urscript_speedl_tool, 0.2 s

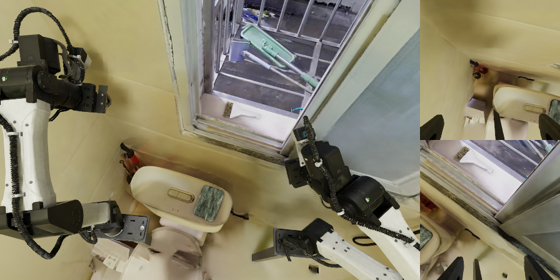R 250 647 276, -7 72 69, 95 -17 27, 58. L -313 561 407, 6 87 50, 99 -1 -11, 94. Camera 869, 1 89 46, 100 -1 0

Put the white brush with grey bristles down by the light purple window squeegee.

speedl(in_tool([0.034, -0.084, 0.102, 0.14, -0.14, -0.26]), a=5) # right
rq_move(96) # right
speedl(in_tool([0.000, 0.000, 0.000, 0.00, 0.00, 0.00]), a=5) # left
rq_move(0) # left
